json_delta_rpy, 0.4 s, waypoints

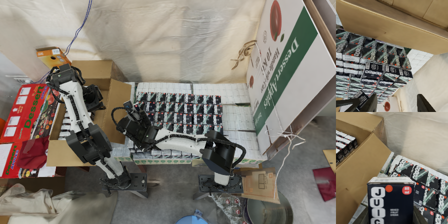R 274 176 264, 85 25 -47, 37 -91 18, 48. L 308 331 295, 23 -26 -94, 92 38 12, 49. Camera -124 21 1041, 47 1 -88, 2 -100 0

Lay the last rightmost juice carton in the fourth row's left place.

{"right": {"position": {"x": -28.6, "y": -9.0, "z": -36.6}, "rotation": {"roll": -5.3, "pitch": 20.1, "yaw": -14.2}, "grip": 0.46}, "left": {"position": {"x": -0.2, "y": 6.2, "z": -4.3}, "rotation": {"roll": 0.4, "pitch": 0.9, "yaw": 0.5}, "grip": 0.53}}
